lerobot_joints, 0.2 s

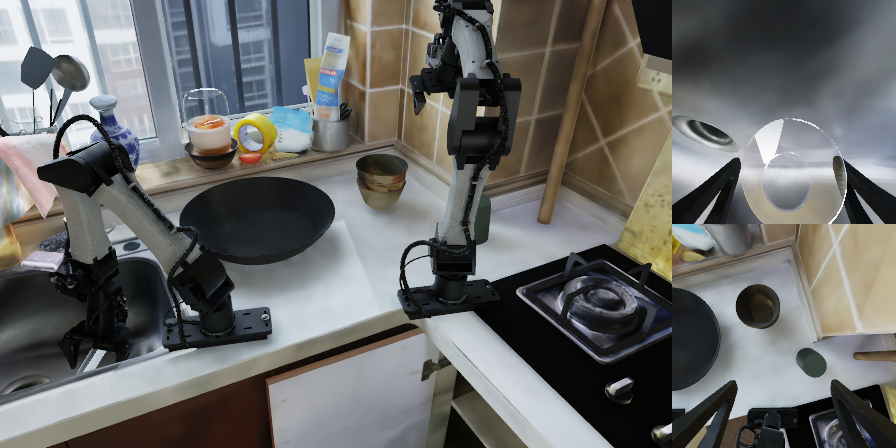R joints -13 77 99 -85 -5 -11, 271 -277 509, 47 -1 -88, -1 -100 1, 94. L joints 57 133 48 -1 -20 70, 112 507 39, -26 24 -94, -25 -95 -17, 94. Camera -756 150 898, 83 -16 -53, -19 -98 0
{"right_j1.pos": -12.7, "right_j2.pos": 76.5, "right_j3.pos": 99.0, "right_j4.pos": -84.9, "right_j5.pos": -5.1, "right_j6.pos": -11.3, "right_grip.pos": 100, "left_j1.pos": 56.7, "left_j2.pos": 133.3, "left_j3.pos": 47.7, "left_j4.pos": -1.1, "left_j5.pos": -20.3, "left_j6.pos": 70.4, "left_grip.pos": 100}

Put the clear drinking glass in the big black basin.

{"right_j1.pos": -12.7, "right_j2.pos": 76.5, "right_j3.pos": 99.0, "right_j4.pos": -84.9, "right_j5.pos": -5.1, "right_j6.pos": -11.3, "right_grip.pos": 100, "left_j1.pos": 57.1, "left_j2.pos": 133.9, "left_j3.pos": 46.8, "left_j4.pos": 0.8, "left_j5.pos": -19.8, "left_j6.pos": 70.6, "left_grip.pos": 100}
